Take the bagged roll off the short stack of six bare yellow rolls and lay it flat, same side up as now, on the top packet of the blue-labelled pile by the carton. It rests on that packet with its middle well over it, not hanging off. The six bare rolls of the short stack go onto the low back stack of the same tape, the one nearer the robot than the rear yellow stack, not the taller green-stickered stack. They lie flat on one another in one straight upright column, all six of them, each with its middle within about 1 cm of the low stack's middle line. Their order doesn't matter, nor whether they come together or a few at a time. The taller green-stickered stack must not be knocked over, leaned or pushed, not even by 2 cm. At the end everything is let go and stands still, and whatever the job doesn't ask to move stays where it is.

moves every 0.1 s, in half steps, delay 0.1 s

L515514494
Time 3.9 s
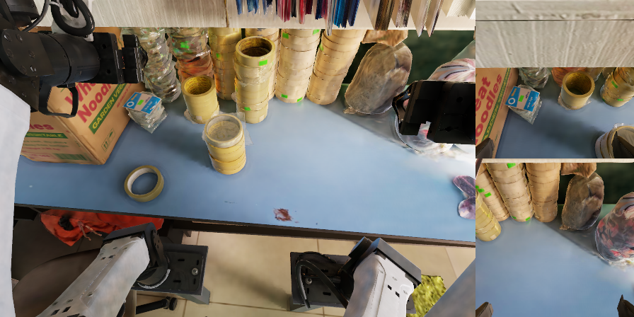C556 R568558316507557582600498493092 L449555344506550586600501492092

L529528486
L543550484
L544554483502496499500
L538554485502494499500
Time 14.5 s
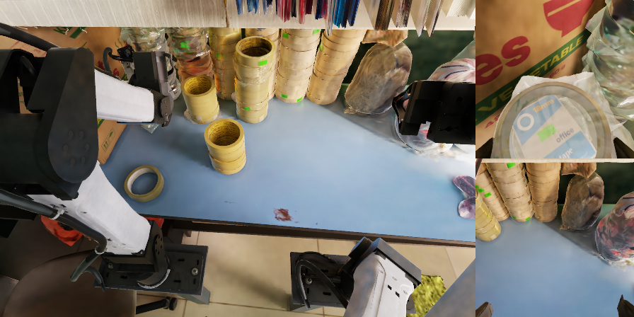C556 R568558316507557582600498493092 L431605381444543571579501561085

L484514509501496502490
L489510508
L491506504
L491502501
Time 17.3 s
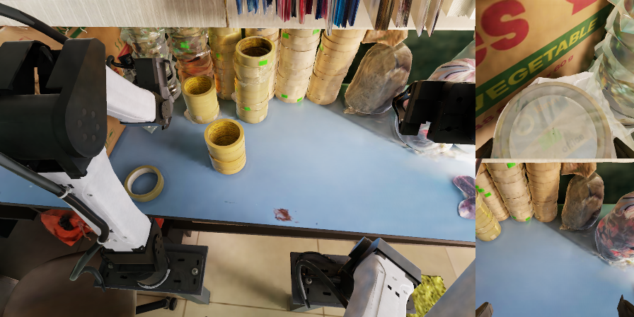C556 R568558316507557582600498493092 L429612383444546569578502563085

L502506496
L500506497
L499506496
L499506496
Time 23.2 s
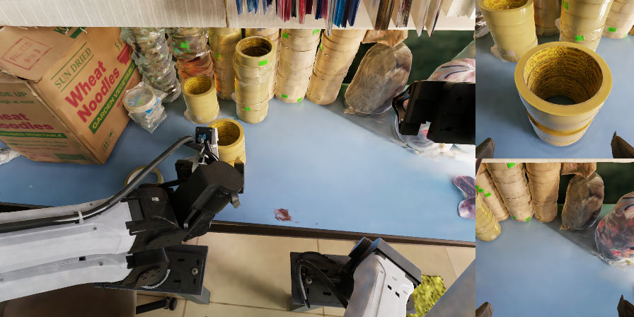C556 R568558316507557582600498493092 L486610327509541591600498491090

L515506507498508504500
L510508503496508505500
L506506501498506504500
L507504500498506504500
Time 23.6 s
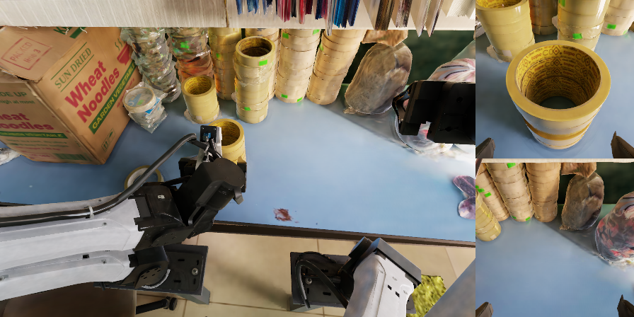C556 R568558316507557582600498493092 L487611328510542590599499490090

L506504498498506504500
L506504498497506502500
L504502499
hold
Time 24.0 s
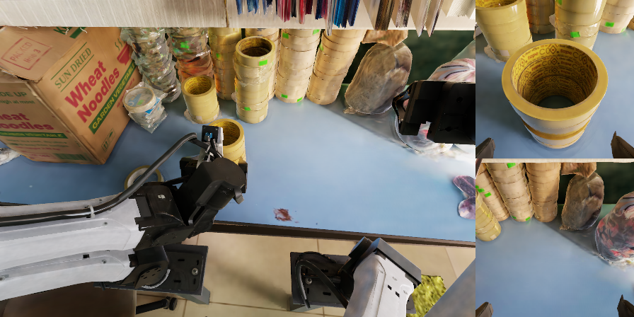C556 R568558316507557582600498493092 L488611328511543590599500488090

hold
hold
hold
hold
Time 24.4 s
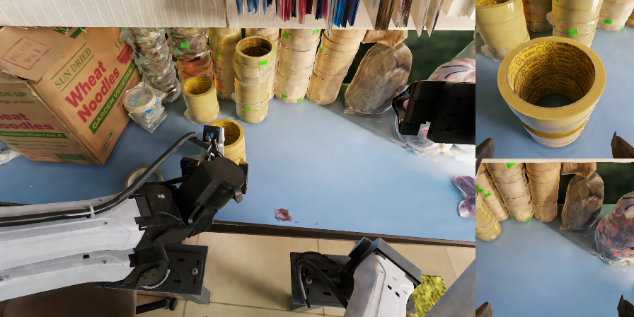C556 R568558316507557582600498493092 L488611328512544589599500487090

L499504516
L500508530
L498514524498500504500
L502520516494504509500
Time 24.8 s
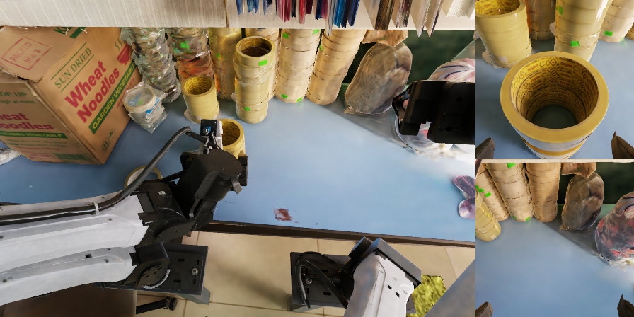C556 R568558316507557582600498493092 L488610332511541590599497490090

L506512515497504507500
L509504519
L509502516
L509498516
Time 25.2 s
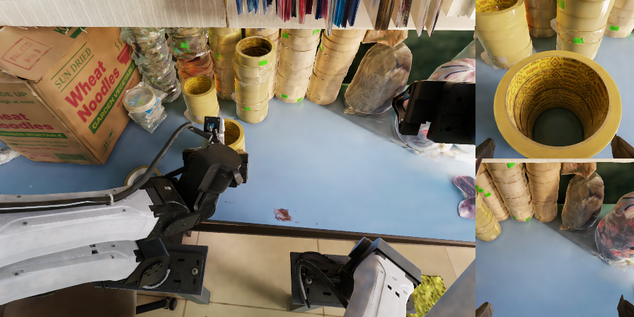C556 R568558316507557582600498493092 L488612335510543590599500489090

L511494519
L512492516
L509494516
L510492517
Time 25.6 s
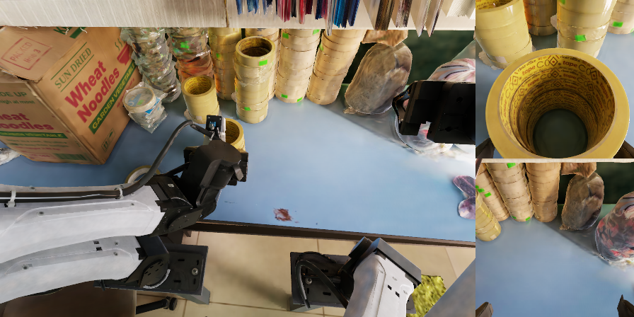C556 R568558316507557582600498493092 L488614336509544589599502489090

L508490514
L509490509
L507490507
L507488507
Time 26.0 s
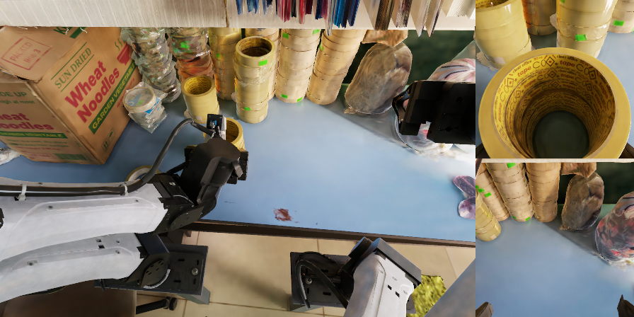C556 R568558316507557582600498493092 L488614338510545589599502488090

L507488507
L507488507
L507488507
L506492505
L505494504
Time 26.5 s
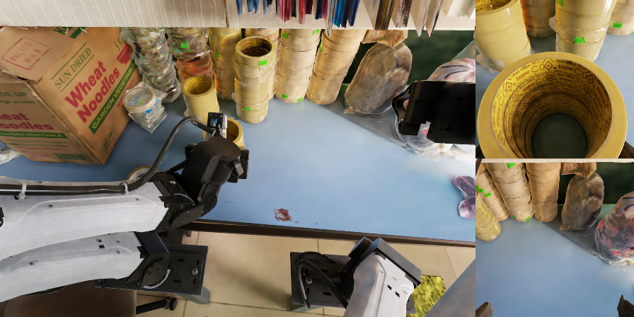C556 R568558316507557582600498493092 L489613338510544589599502488090

L503498500
hold
hold
hold
L500500500500500500484
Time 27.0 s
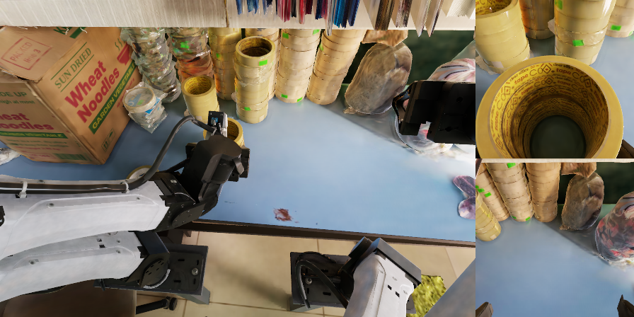C556 R568558316507557582600498493092 L489613338510544589599501488090

L500500500500500500484
L500500500500500500490
L500500500500500500493
L500500500500500500493
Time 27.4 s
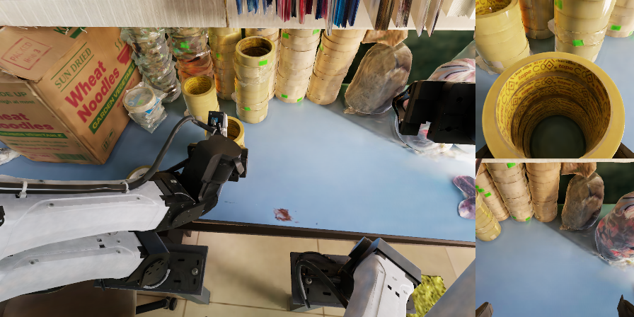C556 R568558316507557582600498493092 L489613338510544589599501488082

L500500500500500500493
L500492500
L500482500
L500456507
L501430514502502496490
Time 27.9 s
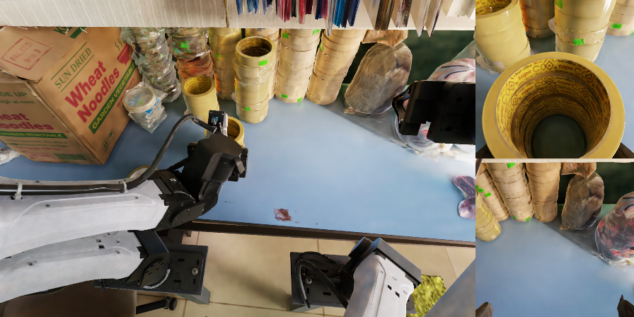C556 R568558316507557582600498493092 L489612338510545589599503488082

L496418545507502493490
L492422570508502494490
L486450579
L490466579497508502490
